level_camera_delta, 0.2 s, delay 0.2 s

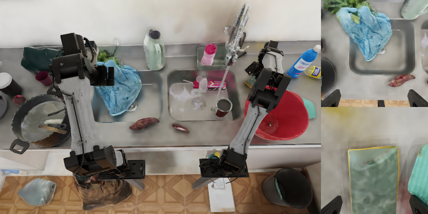R 517 860 617, 24 96 15, 57 -2 -82, 94. L -240 580 428, -2 87 50, 100 1 2, 95. Camera 1037, -1 89 47, 100 2 0

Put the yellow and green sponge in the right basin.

R504521507502498500501 L500500500
